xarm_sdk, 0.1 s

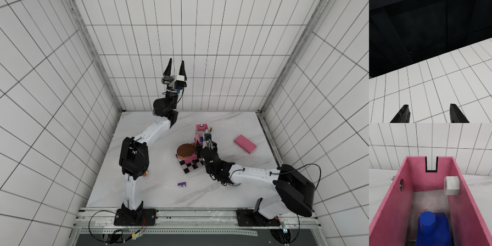R 331 -43 189, 96 11 -26, 11 -99 -1, 63. L 465 92 573, 47 -18 86, 15 -95 -28, 45. Camera -119 57 882, 64 1 -76, 0 -100 0
right.set_servo_cartesian([331.4, -43.3, 189.0, -176.9, -75.0, 3.4])
right.set_gripper_position(572)
left.set_servo_cartesian([465.0, 91.6, 572.6, -17.8, -25.0, -163.6])
left.set_gripper_position(412)

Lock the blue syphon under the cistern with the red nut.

right.set_servo_cartesian([330.5, -47.2, 189.1, -177.0, -75.1, 9.9])
right.set_gripper_position(195)
left.set_servo_cartesian([465.2, 91.5, 572.4, -17.8, -25.0, -163.6])
left.set_gripper_position(405)
